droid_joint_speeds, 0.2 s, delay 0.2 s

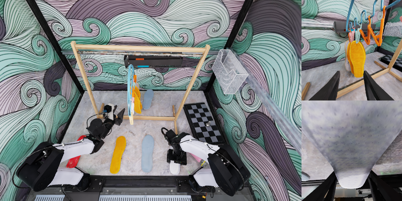R joints 33 77 33 -53 -6 41, 116 -208 21, -15 2 -99, -14 -99 0, 63. L joints -26 79 24 58 -2 0, 363 131 236, 91 -41 5, -41 -91 0, 52. Camera -126 -64 877, 65 1 -76, 1 -100 -1

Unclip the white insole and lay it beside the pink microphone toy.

[0.00, 0.00, 0.00, 0.00, 0.00, 0.00, 0.17, 0.00, 0.00, 0.00, 0.00, 0.00, 0.00, 0.43]
